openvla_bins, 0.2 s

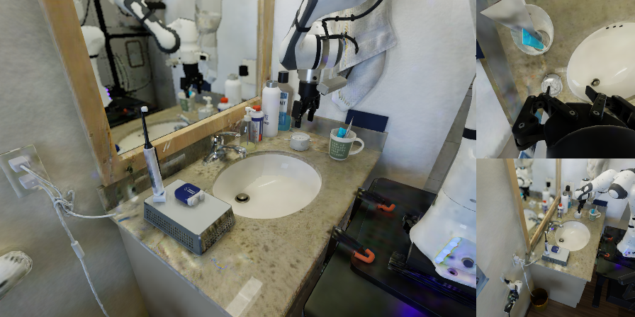R 252 -132 975, -1 86 51, -70 36 -61, 87. Camera 516, -1 -86 -51

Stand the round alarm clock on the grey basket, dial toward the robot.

130 132 138 128 128 129 254
